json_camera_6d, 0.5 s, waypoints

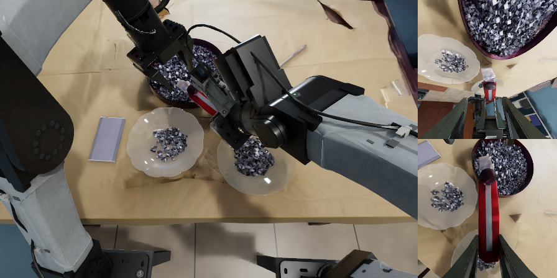R 38 -44 491, -24 -7 97, 68 -73 11, 32. L -61 -127 485, 38 50 78, 70 -71 11, 57. Camera 549, -2 -40 -92
{"right": {"position": [0.038, -0.044, 0.491], "rotation": [-0.693, -0.685, -0.224, 0.679, -0.725, 0.113], "gripper": 0.032}, "left": {"position": [-0.061, -0.127, 0.485], "rotation": [-0.603, -0.501, 0.621, 0.700, -0.705, 0.111], "gripper": 0.057}}

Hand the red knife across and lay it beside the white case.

{"right": {"position": [0.024, -0.058, 0.482], "rotation": [-0.689, -0.679, -0.254, 0.684, -0.724, 0.082], "gripper": 0.026}, "left": {"position": [-0.053, -0.131, 0.470], "rotation": [-0.622, -0.499, 0.603, 0.675, -0.733, 0.090], "gripper": 0.056}}
